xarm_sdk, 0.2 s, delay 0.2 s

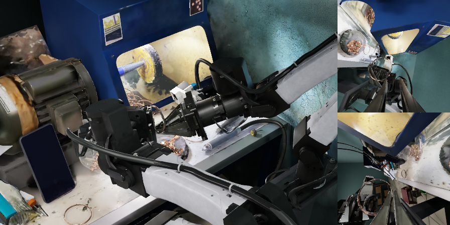R 232 41 154, 49 81 -32, -10 -32 -94, 4. L 218 86 221, 58 -80 -18, 28 -2 96, 23. Camera -409 531 807, 62 -50 -60, -62 -78 0
right.set_servo_cartesian([231.6, 41.0, 153.9, -108.9, -4.2, -29.8])
right.set_gripper_position(37)
left.set_servo_cartesian([217.5, 86.2, 221.2, 100.6, 12.3, 38.2])
left.set_gripper_position(212)

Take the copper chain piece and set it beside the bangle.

right.set_servo_cartesian([233.5, 38.7, 154.8, -108.8, -4.1, -30.9])
right.set_gripper_position(0)
left.set_servo_cartesian([217.4, 86.3, 221.2, 100.8, 13.2, 38.9])
left.set_gripper_position(215)
